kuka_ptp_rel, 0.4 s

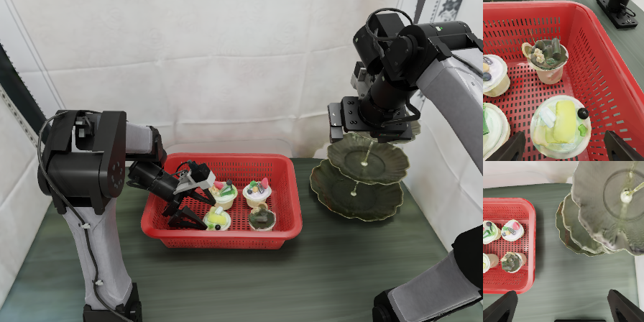R joints 15 77 99 -85 7 15, 270 -195 306, 45 0 -89, -1 -100 -1, 92. L joints -1 106 66 -66 54 107, 265 112 90, -19 -79 -58, -98 20 4, 78. Camera -236 34 679, 76 -1 -65, -1 -100 0

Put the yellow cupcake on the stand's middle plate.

L: PTP_REL {A1 -1.68, A2 0.31, A3 -3.24, A4 5.58, A5 0.54, A6 -2.72}
L: GRIP(75.8)
